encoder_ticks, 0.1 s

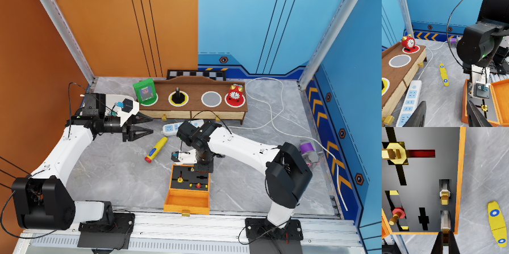R joints 52 102 79 -67 0 -35, 197 -46 103, 1 0 -100, 100 -4 1, 7. L joints -1 76 58 -36 73 52, 278 143 261, 17 -95 -25, -98 -18 3, 49. Camera -134 -26 905, 54 4 -84, 4 -100 -2
2638,3204,2950,1288,2049,1649,7,2042,2908,2708,1636,2874,2638,49

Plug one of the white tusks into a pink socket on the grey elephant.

2620,3182,3032,1208,2020,1624,0,1989,2862,2639,1926,2829,2390,50
